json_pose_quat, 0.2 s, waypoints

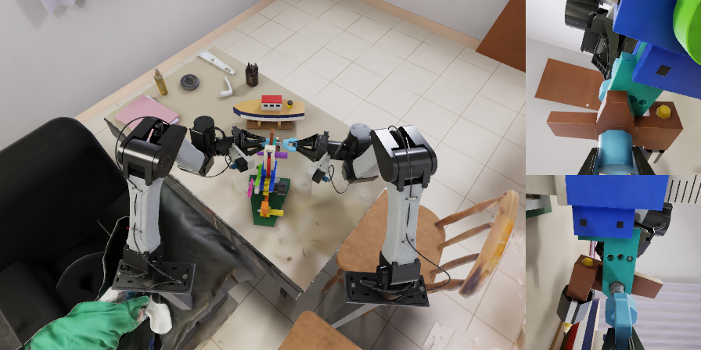R 387 -68 106, 12 99 -1, -7 2 100, 10. L 393 37 103, 20 -98 -7, -31 1 -95, 24. Camera -189 0 857, 53 3 -85, 5 -100 -1
{"right": {"position": [0.387, -0.068, 0.106], "rotation": [0.066, 0.017, 0.712, 0.699], "gripper": 0.010}, "left": {"position": [0.393, 0.037, 0.103], "rotation": [0.037, 0.183, -0.710, 0.679], "gripper": 0.024}}

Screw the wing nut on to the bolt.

{"right": {"position": [0.388, -0.058, 0.102], "rotation": [0.061, 0.014, 0.711, 0.701], "gripper": 0.000}, "left": {"position": [0.393, 0.038, 0.103], "rotation": [0.035, 0.185, -0.709, 0.680], "gripper": 0.000}}
